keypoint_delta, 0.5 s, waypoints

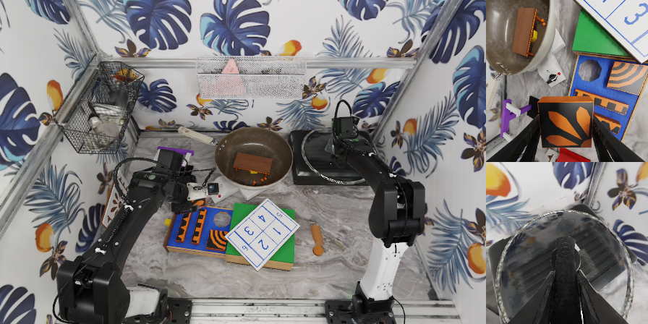R 387 732 661, 36 68 64, 87 1 -50, 32. L -148 717 426, 33 87 37, 11 35 -93, 64. Camera 902, 1 78 62, 100 -1 0

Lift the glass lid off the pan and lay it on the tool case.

R499509505528504480472503512 L500500500496485538505515462
